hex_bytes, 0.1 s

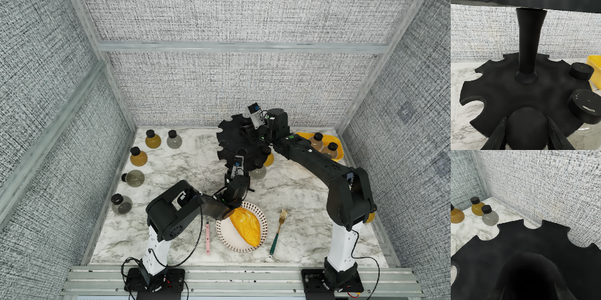R 84 636 644, -61 39 69, 76 1 65, 38. L 64 765 528, 17 21 96, 99 -5 -16, 40. Camera 888, 0 77 63, 100 0 0

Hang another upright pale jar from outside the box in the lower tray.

800800800800800800A948098037EE800800800448
